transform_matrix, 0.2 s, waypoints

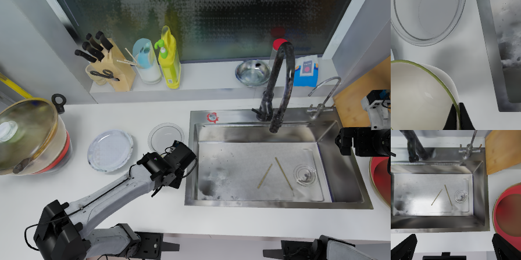R 269 -354 526, 47 -1 -88, 1 -100 2, 95. L 232 190 318, 31 21 -93, -22 -93 -28, 5. Camera -1 0 1068, 48 12 -87, 6 -99 -10
right matrix: 0.884 0.010 0.467 0.269 0.016 -1.000 -0.010 -0.354 0.466 0.017 -0.884 0.526; gripper: 0.095
left matrix: 0.924 -0.222 0.310 0.232 -0.294 -0.933 0.209 0.190 0.242 -0.285 -0.928 0.318; gripper: 0.005

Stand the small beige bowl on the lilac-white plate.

right matrix: 0.884 0.010 0.467 0.269 0.016 -1.000 -0.010 -0.354 0.467 0.016 -0.884 0.526
left matrix: 0.910 -0.259 0.323 0.242 -0.343 -0.909 0.237 0.233 0.232 -0.327 -0.916 0.351; gripper: 0.000
